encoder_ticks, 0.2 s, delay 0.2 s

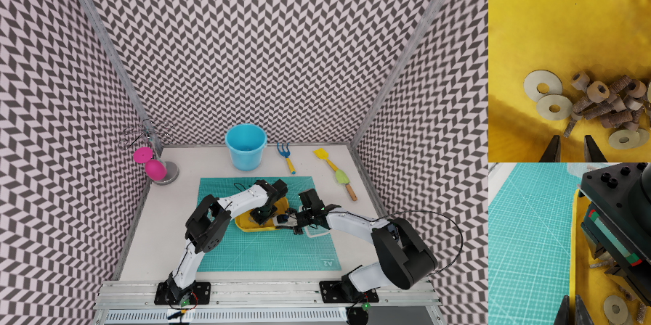R joints 25 88 39 -14 -46 -65, 225 -65 62, -2 79 -61, 98 14 15, 7. L joints -49 122 95 -62 -1 -91, 268 -5 34, 0 -1 -100, 66 -75 1, 22. Camera -87 66 882, 63 1 -78, -1 -100 -2
2333,3044,2495,1892,1526,1304,7,1488,3438,3132,1341,2037,1016,22

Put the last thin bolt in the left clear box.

2333,3044,2495,1892,1526,1304,3,1484,3437,3133,1333,2036,1015,22
